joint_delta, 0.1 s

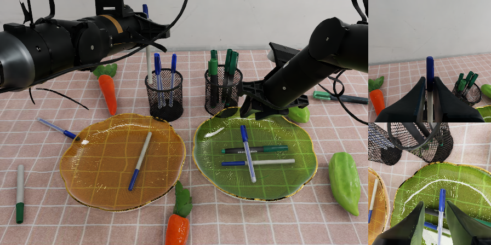R joints 16 117 -90 25 44 -3, 461 -104 91, 30 39 -87, 14 -92 -37, 28. L joints -19 105 -83 -3 2 -5, 535 101 247, 88 -30 -36, -29 -95 10, 9. Camera 6 26 517, 71 1 -70, -1 -100 -3

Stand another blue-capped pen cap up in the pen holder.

R469579368512695519499 L493543495508322514491
